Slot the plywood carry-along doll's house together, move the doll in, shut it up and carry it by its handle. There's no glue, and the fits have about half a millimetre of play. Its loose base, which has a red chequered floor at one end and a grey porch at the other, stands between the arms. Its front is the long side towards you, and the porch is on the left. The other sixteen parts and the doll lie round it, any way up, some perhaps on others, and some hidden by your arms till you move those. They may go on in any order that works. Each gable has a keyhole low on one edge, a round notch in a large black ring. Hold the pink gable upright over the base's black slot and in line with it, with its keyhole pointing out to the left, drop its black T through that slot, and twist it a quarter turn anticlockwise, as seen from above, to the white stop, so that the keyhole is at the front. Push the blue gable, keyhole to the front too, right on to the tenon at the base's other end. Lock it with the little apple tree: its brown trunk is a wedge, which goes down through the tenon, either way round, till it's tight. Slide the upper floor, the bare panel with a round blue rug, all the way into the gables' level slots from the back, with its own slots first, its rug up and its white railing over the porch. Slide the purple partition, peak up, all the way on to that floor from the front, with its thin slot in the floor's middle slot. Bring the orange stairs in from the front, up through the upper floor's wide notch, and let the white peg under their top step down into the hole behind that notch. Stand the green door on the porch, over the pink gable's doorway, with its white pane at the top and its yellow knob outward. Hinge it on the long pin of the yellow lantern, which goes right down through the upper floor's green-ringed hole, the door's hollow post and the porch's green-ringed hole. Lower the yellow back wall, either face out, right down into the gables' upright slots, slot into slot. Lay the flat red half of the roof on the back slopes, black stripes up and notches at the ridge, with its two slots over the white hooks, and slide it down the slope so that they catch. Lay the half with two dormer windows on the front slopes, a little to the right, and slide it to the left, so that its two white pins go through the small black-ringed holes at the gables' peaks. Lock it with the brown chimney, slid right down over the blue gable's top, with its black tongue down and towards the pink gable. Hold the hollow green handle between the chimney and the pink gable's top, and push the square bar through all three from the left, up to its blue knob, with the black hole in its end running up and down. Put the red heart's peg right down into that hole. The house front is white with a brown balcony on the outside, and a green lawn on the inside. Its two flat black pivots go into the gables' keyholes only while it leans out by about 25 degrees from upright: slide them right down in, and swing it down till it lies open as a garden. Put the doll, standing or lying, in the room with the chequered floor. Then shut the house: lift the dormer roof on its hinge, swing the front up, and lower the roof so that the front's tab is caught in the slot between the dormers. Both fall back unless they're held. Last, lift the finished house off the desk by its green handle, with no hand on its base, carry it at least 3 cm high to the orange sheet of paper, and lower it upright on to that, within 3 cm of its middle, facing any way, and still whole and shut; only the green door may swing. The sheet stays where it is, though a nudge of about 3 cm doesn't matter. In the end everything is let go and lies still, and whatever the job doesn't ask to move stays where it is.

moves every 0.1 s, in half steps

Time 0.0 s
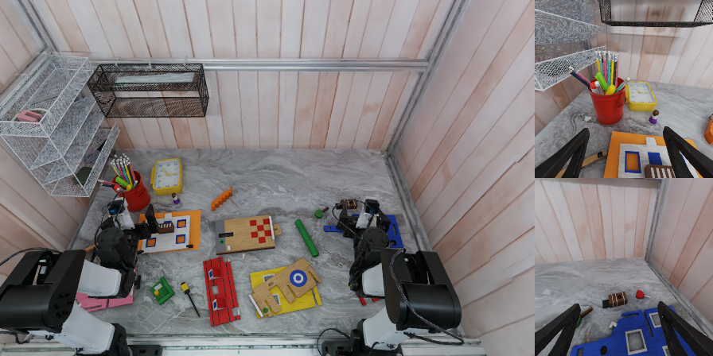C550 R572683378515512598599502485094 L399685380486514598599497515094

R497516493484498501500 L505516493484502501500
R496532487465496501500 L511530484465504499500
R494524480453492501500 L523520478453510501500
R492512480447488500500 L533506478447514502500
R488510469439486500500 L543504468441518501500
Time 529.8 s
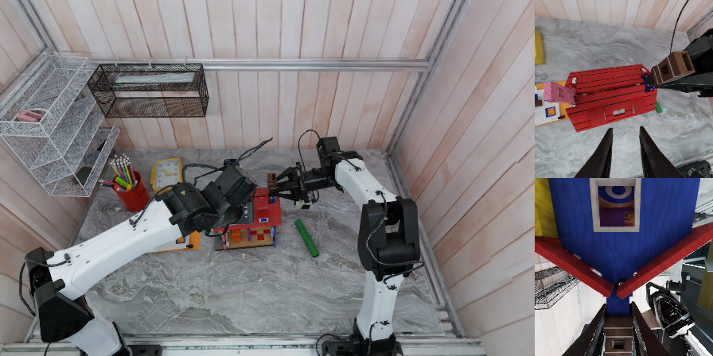C550 R502659376403525493506496400028 L485656360525577559597480486034

R500490498
R500488498
R500488498
R500488498
R500488498
R500488498
R500488498
R500488498
R498490498
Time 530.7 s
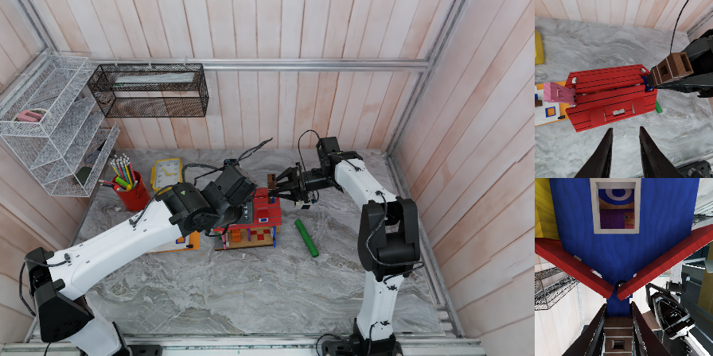C550 R502659376404525493506496400028 L485656360525577559597480486034

R498490498
R498490498
R500490500
R500490500
R500492500
R500496500
R500500500
R498506500
R498510500502498500490
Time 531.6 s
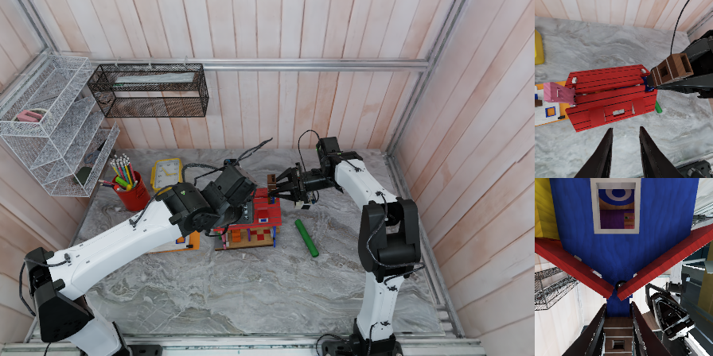C550 R502659376404526493506496400028 L485656360525577559597480486034

R500514500
R500518502
R499522504
R499526504
R500530502
R500534502
R500532502
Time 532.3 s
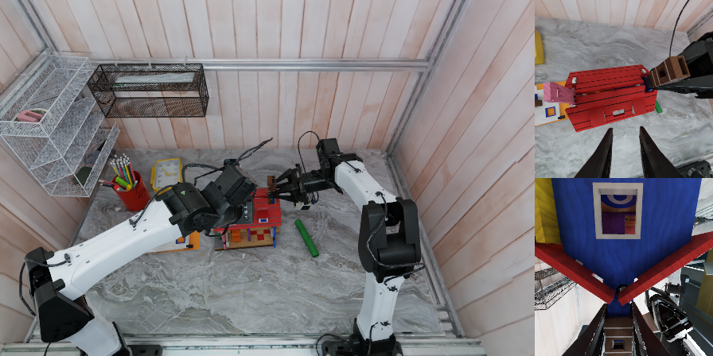C550 R502660376404526493506498400028 L485656360525577559597480486034

R499526504
R499524504
R499524504
R500524502
R500524502
R500522502
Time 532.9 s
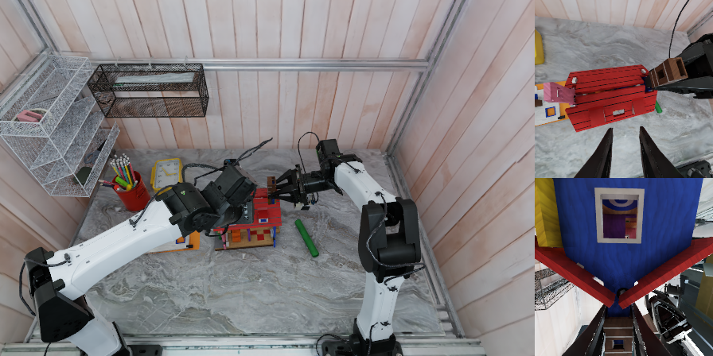C550 R502661376404526493506499400028 L485656360525577559597480486034

R499520504
R499516504
R500512502
R500506502
hold
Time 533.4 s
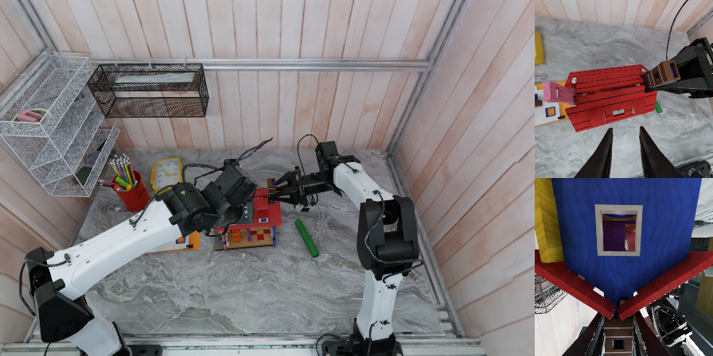C550 R502663376404526493507498400028 L485656360525577559597480486034

hold
hold
hold
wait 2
R500496500500500500514
R500496500500500500510
